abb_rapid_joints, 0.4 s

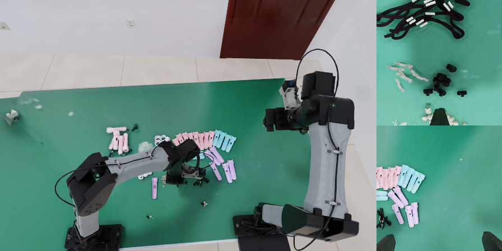R joints -14 77 98 -85 -7 -11, 270 -354 315, 45 1 -89, -1 -100 -2, 92. L joints -58 112 78 -52 0 40, 197 -6 43, 4 -6 -100, -99 13 -4, 1. Camera -85 -31 900, 52 -3 -85, -7 -100 0
T_ROB_R: MoveAbsJ [-13.8,76.7,98.0,-85.1,-7.1,-11.4], vmax, fine, tool0;
T_ROB_R: g_MoveTo 92.2;
T_ROB_L: MoveAbsJ [-57.9,112.2,77.8,-51.7,-0.1,39.6], vmax, fine, tool0;
T_ROB_L: g_MoveTo 1.4;

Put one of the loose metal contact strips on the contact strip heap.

T_ROB_L: MoveAbsJ [-54.9,121.8,93.3,-57.8,-0.1,50.7], vmax, fine, tool0;
T_ROB_L: g_MoveTo 0.0;
